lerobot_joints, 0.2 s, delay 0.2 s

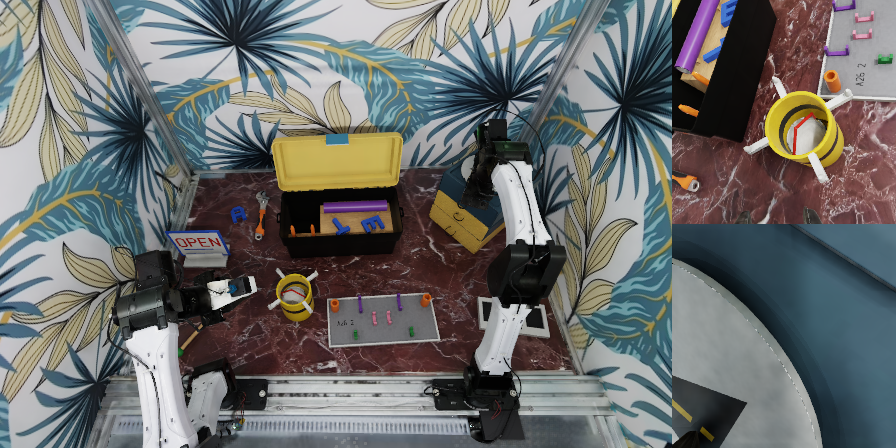R joints -3 116 123 -71 8 106, 477 -348 222, 41 -15 -90, -84 33 -43, 93. L joints 18 46 63 -85 47 91, 162 227 264, 46 -61 -65, -89 -27 -38, 24. Camera -146 11 974, 56 2 -83, 0 -100 -2
{"right_j1.pos": -3.2, "right_j2.pos": 115.9, "right_j3.pos": 122.6, "right_j4.pos": -70.7, "right_j5.pos": 8.0, "right_j6.pos": 106.2, "right_grip.pos": 100, "left_j1.pos": 18.3, "left_j2.pos": 46.3, "left_j3.pos": 63.2, "left_j4.pos": -84.7, "left_j5.pos": 46.9, "left_j6.pos": 91.3, "left_grip.pos": 25}

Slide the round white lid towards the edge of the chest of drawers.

{"right_j1.pos": -3.2, "right_j2.pos": 117.0, "right_j3.pos": 124.6, "right_j4.pos": -73.2, "right_j5.pos": 8.4, "right_j6.pos": 106.5, "right_grip.pos": 100, "left_j1.pos": 18.3, "left_j2.pos": 46.3, "left_j3.pos": 63.2, "left_j4.pos": -84.7, "left_j5.pos": 46.9, "left_j6.pos": 91.3, "left_grip.pos": 25}
